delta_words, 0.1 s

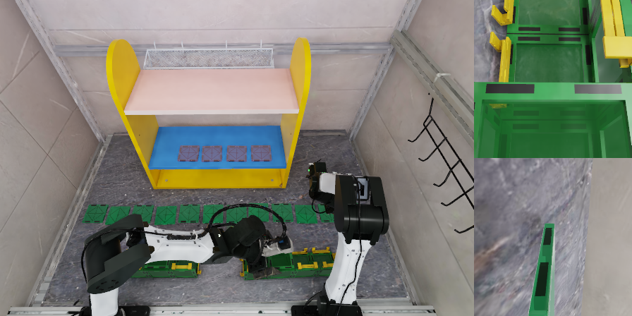R 407 843 470, 81 58 0, 58 -81 0, 18. L 111 809 278, 74 67 3, 4 0 -100, 83. Camera 888, -1 77 64, 100 1 0

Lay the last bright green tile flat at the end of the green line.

R open 30 L up 1 away 1 ccw 1 open 10
